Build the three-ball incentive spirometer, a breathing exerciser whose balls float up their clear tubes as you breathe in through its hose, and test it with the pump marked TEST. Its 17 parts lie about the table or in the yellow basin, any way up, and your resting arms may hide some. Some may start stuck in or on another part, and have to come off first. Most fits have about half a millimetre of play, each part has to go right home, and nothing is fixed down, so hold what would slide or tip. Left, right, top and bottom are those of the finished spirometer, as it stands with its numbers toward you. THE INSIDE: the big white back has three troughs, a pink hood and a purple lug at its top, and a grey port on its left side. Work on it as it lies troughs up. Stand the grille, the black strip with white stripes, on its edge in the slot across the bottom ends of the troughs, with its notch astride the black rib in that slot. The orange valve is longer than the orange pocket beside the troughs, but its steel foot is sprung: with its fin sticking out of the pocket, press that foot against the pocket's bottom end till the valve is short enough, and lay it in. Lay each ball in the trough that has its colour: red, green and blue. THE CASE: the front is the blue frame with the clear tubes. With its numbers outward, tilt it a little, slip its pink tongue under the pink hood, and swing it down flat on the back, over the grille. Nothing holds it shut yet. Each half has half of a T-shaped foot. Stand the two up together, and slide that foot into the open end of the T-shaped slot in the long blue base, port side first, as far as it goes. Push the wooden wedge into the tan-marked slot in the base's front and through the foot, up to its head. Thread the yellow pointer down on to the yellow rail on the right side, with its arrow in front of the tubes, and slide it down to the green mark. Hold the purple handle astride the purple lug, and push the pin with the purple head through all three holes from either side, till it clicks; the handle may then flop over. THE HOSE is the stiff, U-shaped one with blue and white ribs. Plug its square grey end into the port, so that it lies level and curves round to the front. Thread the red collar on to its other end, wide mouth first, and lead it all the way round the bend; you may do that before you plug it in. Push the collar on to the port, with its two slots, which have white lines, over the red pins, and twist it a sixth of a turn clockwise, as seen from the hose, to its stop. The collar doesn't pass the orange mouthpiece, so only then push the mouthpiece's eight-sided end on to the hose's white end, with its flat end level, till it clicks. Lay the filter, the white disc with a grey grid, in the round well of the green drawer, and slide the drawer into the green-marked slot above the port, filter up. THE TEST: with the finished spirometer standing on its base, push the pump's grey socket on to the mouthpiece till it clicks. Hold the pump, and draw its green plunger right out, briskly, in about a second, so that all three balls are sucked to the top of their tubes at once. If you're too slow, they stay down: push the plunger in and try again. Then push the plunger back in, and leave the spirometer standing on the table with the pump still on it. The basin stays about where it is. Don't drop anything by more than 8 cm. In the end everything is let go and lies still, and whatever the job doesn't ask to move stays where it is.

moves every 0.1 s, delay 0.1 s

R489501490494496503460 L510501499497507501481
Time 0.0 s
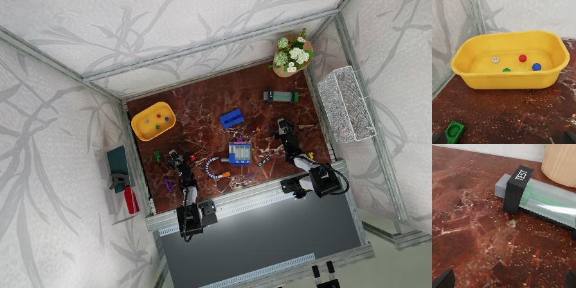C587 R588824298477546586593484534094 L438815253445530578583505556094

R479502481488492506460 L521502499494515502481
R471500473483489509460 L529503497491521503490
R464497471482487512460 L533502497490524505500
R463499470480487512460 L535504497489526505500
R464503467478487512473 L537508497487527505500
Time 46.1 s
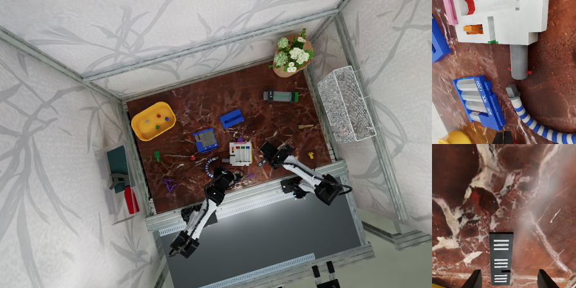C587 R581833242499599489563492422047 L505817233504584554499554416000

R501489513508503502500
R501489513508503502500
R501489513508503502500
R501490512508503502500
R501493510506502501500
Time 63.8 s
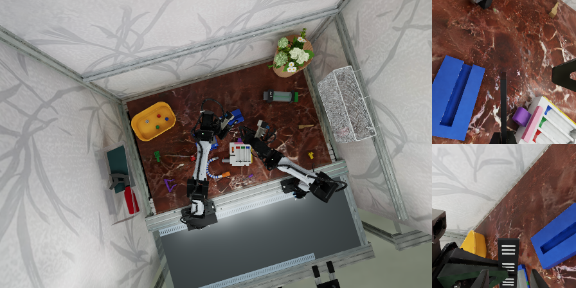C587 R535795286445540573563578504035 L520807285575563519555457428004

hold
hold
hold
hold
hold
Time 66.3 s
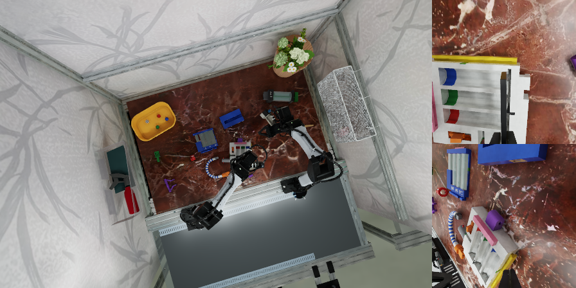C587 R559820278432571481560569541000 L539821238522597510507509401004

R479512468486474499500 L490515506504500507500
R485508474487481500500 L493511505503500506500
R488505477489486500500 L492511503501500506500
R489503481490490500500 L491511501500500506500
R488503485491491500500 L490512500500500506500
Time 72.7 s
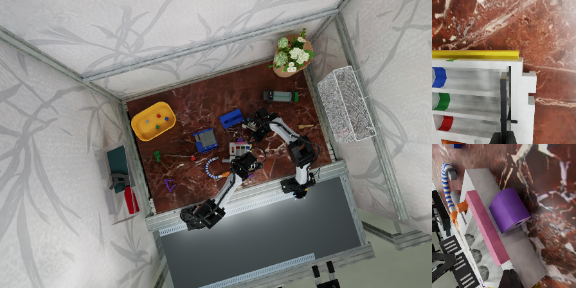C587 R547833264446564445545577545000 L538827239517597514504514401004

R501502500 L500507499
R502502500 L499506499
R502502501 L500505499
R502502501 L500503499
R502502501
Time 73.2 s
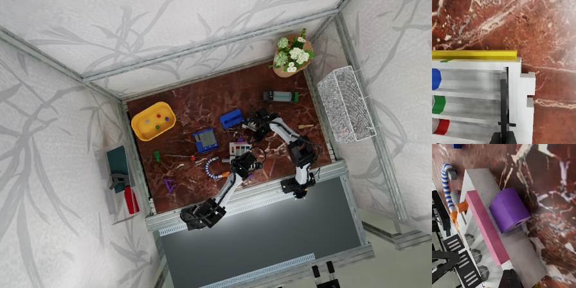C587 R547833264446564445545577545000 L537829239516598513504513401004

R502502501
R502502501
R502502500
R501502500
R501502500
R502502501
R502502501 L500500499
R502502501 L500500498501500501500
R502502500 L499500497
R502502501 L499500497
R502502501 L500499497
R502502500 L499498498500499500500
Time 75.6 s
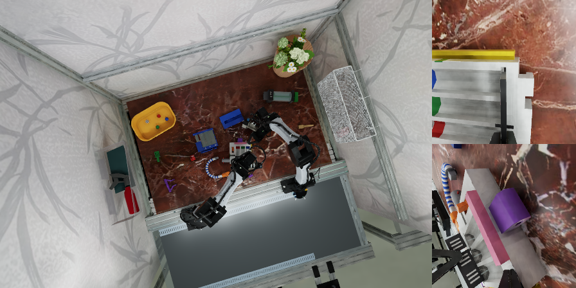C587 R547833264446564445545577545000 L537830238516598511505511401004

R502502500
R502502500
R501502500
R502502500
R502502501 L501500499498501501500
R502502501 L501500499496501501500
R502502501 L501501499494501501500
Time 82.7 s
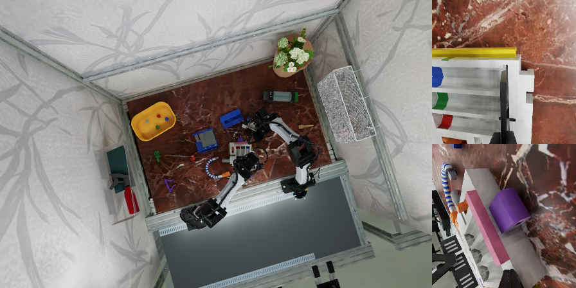C587 R547833264446564445545577545000 L538827239511598515503515401004

R502502500 L496509499499498505500
R502502501 L495515496497498505500
R502502500 L495516495497498505500
R502502500 L495516495497499505500
R502502500 L495515495497499505500
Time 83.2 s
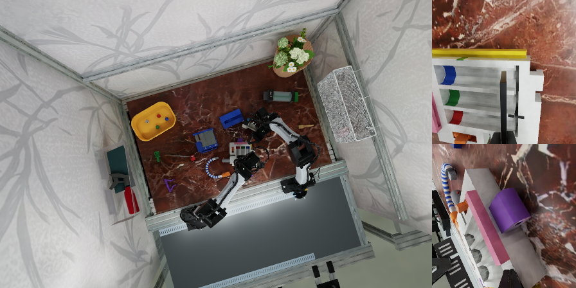C587 R547833264446564445545577545000 L538825240511598517504517401004

R502502500 L496515495497499504500
R502502500 L496515495497499504500
R502502500 L496515495497499504500
R502502501 L496513495497499504500
R502502500 L496509496498499503500
R502502500 L497504497
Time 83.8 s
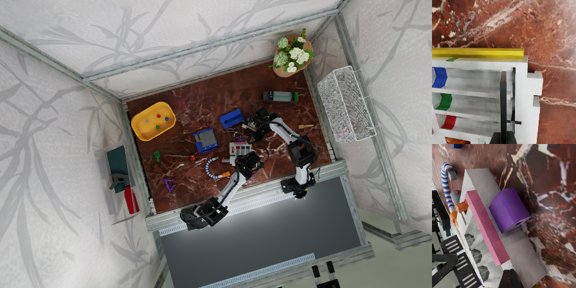C587 R547833264446564445545577545000 L538828240508598515504515401004

R501502500 L497502497
R502502500 L498502498
R502502501 L499501498
R502502501
R502502501
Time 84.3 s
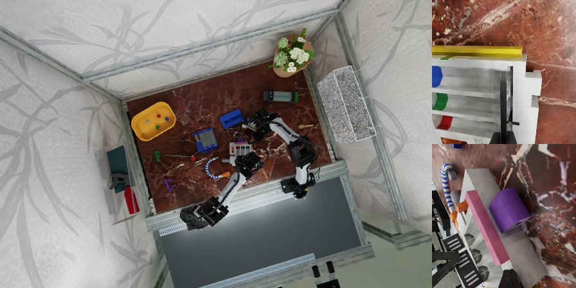C587 R547833264446564445545577545000 L537829239507599515505515401004

R501502500 L500500499
R501502500 L500500498
R502502500 L500501497
R502502501 L500500497
R502502501 L500499497500501500500
R502502500 L500500496
R502502501 L500500496
R502502501 L500500495
R502502501 L499500495498501500500
R501502500 L499500496496500500500
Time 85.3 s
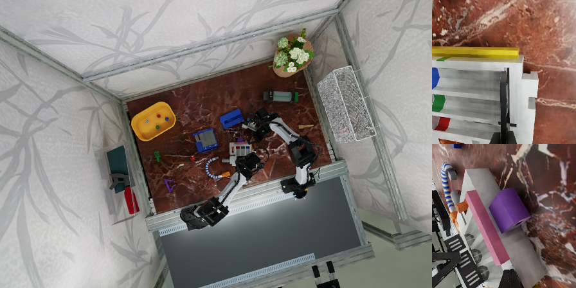C587 R547833264446564445545577545000 L537829239507599515504515401004

R501502500 L498500496495500500500
R502502500 L498500496495500500500
R502502501 L499500498496500500500
R502502501 L500499497496501500500
R502502500 L500499497496501500500
R502502501 L500499497496501499500
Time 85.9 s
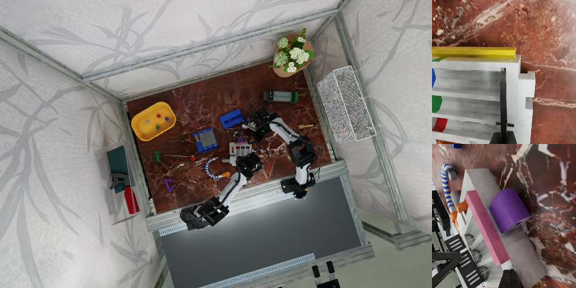C587 R547833264446564445545577545000 L537829238506599514504513401004

R502502500 L500500497497501499500
R502502500 L500500497
R501502500 L500499497
R502502500 L501499497
R502502501 L500500497
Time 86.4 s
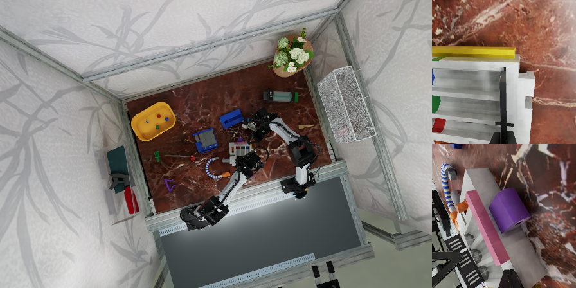C587 R547833264446564445545577545000 L537829238507599512505511401004

R502502501 L500500498
R502502500
R501502500
R502502500
R502502501
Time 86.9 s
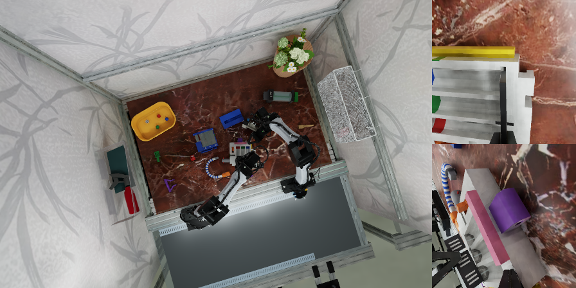C587 R547833264446564445545577545000 L537829238507599511504511401004

R502502501
R502502500
R502502500
R502502500
R502502500
R502502500 L500501499498500501500
R502502500 L500501499496500501500
R502502500 L501501499494500501500
R502502501 L501502499493500500500
R502502501 L501502500492500500500
R501502500 L501502500492500499500
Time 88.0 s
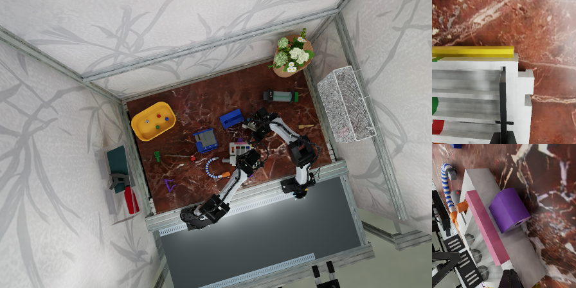C587 R547833264446564445545577545000 L537829239506600506504505400004

R501502500 L502502499494500499500
R502502500 L504502499497500499500
R502502501 L505502499
R502502501 L506502499498500500500
R502502500 L507502499
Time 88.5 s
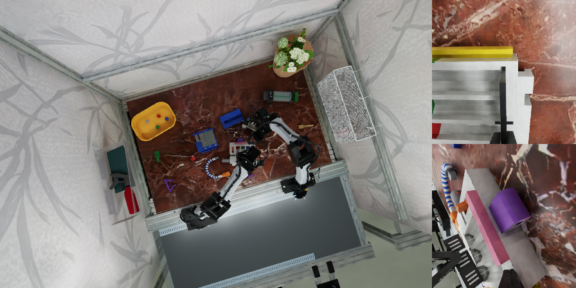C587 R547833264446564445545577545000 L537829239506600500505500400004

R502502501 L508502499
R502502500 L508502499
R502502500 L507502499
R501502500 L507502498
R501502500 L507502499
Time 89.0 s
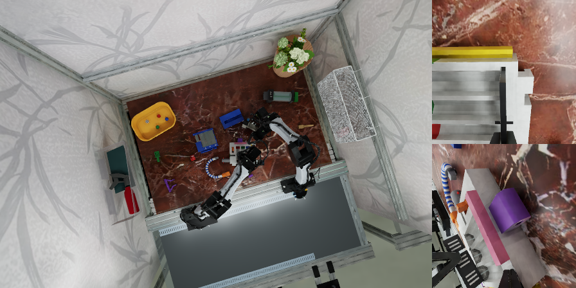C587 R547833264446564445545577545000 L537829239505600499505498400004

R502502501 L507502499
R502502501 L507502499
R502502501 L507502499
R501502500 L506502499
R502502500 L505501499
R502502501 L503500499
R502502501 L503500499
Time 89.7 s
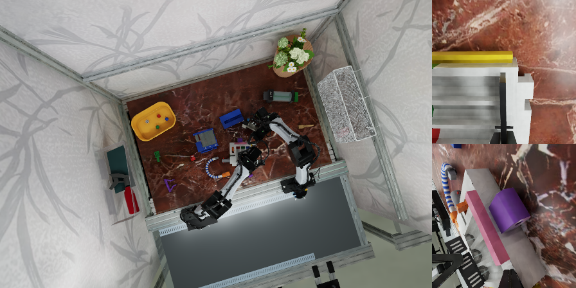C587 R547833264446564445546577545000 L538830239505600499505499400004

R501502501 L502500499
R501502500 L502500499
R501502501 L502500499
R501502501
R501502501
R501502501
R501502501
R501502501
R501502501 L500501500499500498500
R501502501 L499501501499500496500
R501502501 L499502501499499495500
R501502502 L499503501499499494500
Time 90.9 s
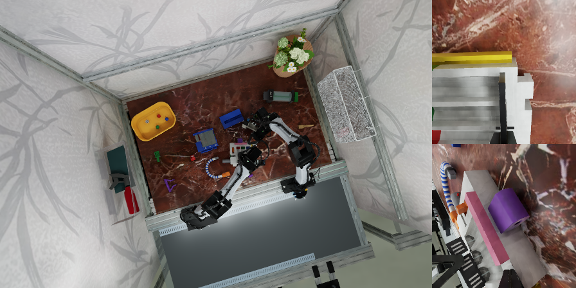C587 R547833264447564445546576545000 L539830239507600498505498400004

R501502502 L499501501499500494500
R501502502 L498500501499500493500
R500502501 L498498501500500493500
R500502501 L498497501500500494500
R500502501 L498496502501501496500
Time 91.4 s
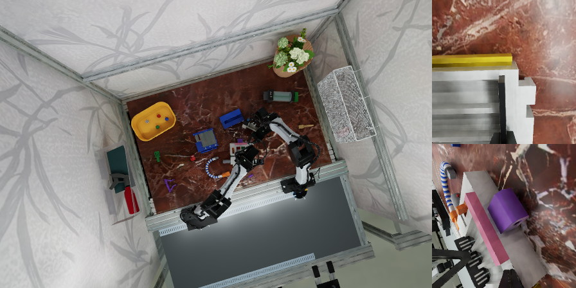C587 R547833263447565445546576545000 L539833238514599496507495400004

R501502502 L497497502501501497500
R501502502 L496498502
R500502502 L496499502
R500502501 L496498502
R500502502 L496497502
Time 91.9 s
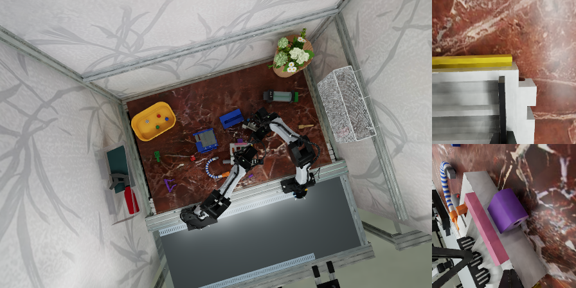C587 R547833263447565445546576545000 L539833238516599496507495400004

R500502502 L496497502
R500502502 L496498502
R500502502 L496498502
R501502502 L496497502
R500502502 L496498502
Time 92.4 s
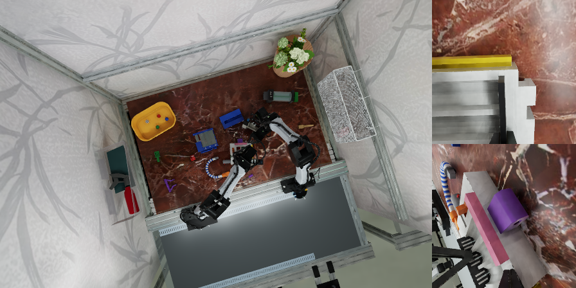C587 R547833263447565445546576545000 L539833238518598496506495400004

R500502502 L496498502
R500502502 L497498502
R500502502 L497498502
R500502502 L497498502
R500502502 L497498502
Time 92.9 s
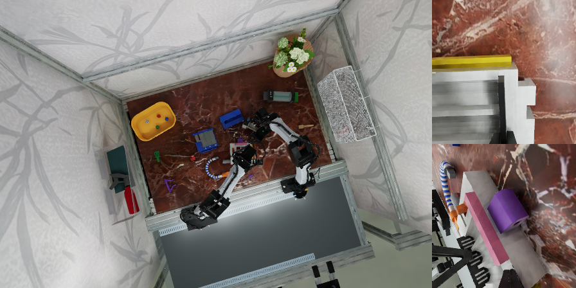C587 R547833263447565445546576545000 L539833238518598496505495400004

R500502502 L498498502
R500502502 L498498502
R500502502 L498498501
R500502502 L498498501
R500502502 L498498501
R500502502 L498498501
R500502502 L498499501
R500502502 L499499501
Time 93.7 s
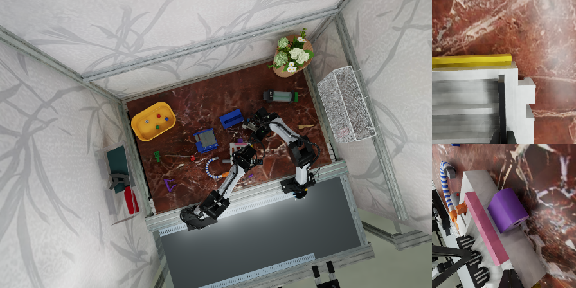C587 R547833263447565445546576545000 L539833238518598496505495400004

R500502502
R500502502
R500502502
R500502502 L499500501500499501510
R500502502 L499500501500499501510
R500502502 L500500502500499500507
R500502502 L503500505
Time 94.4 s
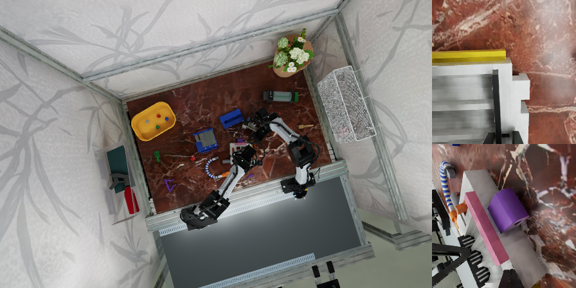C587 R547833263447565445546576545000 L538833237516598494505493400013

R500502502 L503500505
R500502502 L503500505
R500502502 L503500505
R500502502 L503500505
R500502502 L500487505
R500502502 L498475505
R500502502 L489459508502496499522
R500502502 L480449510503492499523
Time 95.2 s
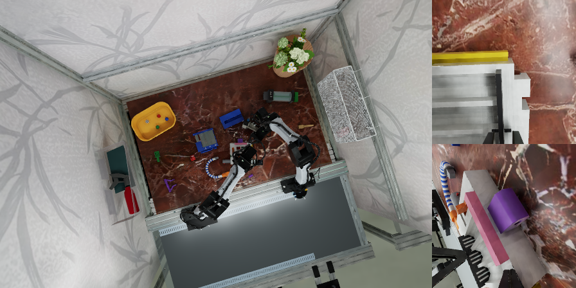C587 R547833263447565445546576545000 L538830238517598495505494400018

R500502502 L464448516503485499512
R500502502 L453451519502480500500
R500502502 L447459521501477500500
R500502502 L445465522501476500500
R500502502 L451472520501478499500
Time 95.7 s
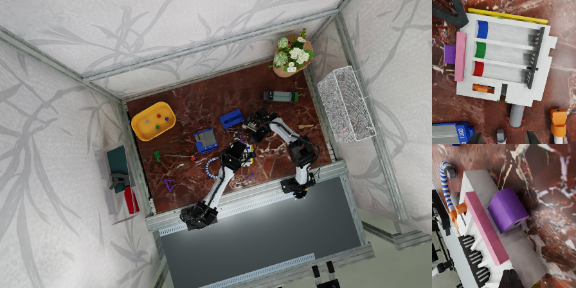C587 R547833263447565445546576545000 L524809246520598506527500404035

R500502502 L457477518501479499500
R500502502 L464481516501482499500
R500502502 L465483516502483499500
R500502502 L463483518502482498500
R500502502 L465484518503483498500
